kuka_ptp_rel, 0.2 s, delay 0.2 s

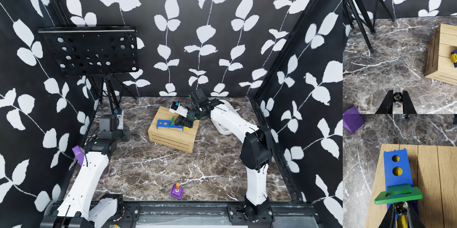R joints 30 116 104 -46 -32 -38, 391 29 169, 10 69 -72, 98 -21 -6, 19. L joints -3 59 51 -33 -1 0, 317 294 209, 75 -2 -66, -3 -100 0, 12. Camera -120 63 871, 63 0 -78, 1 -100 1

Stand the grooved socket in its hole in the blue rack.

R: PTP_REL {A1 0.13, A2 0.01, A3 -0.83, A4 0.88, A5 0.07, A6 0.13}
R: GRIP(12.0)
L: GRIP(5.6)
